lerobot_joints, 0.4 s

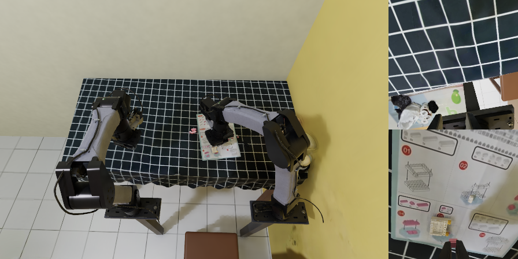R joints 40 111 81 -60 1 16, 268 -52 47, -1 -2 -100, 41 -91 1, 6. L joints 3 74 63 -78 1 18, 201 293 137, -1 0 -100, -25 -97 0, 25. Camera -174 30 879, 52 2 -85, 3 -100 -1
{"right_j1.pos": 40.2, "right_j2.pos": 110.9, "right_j3.pos": 80.5, "right_j4.pos": -59.9, "right_j5.pos": 1.1, "right_j6.pos": 15.9, "right_grip.pos": 7, "left_j1.pos": 2.6, "left_j2.pos": 74.4, "left_j3.pos": 62.8, "left_j4.pos": -78.1, "left_j5.pos": 0.6, "left_j6.pos": 17.6, "left_grip.pos": 28}

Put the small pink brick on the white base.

{"right_j1.pos": 42.8, "right_j2.pos": 111.4, "right_j3.pos": 82.3, "right_j4.pos": -60.8, "right_j5.pos": 0.6, "right_j6.pos": 26.7, "right_grip.pos": 5, "left_j1.pos": 2.6, "left_j2.pos": 74.4, "left_j3.pos": 62.8, "left_j4.pos": -78.1, "left_j5.pos": 0.6, "left_j6.pos": 17.6, "left_grip.pos": 28}
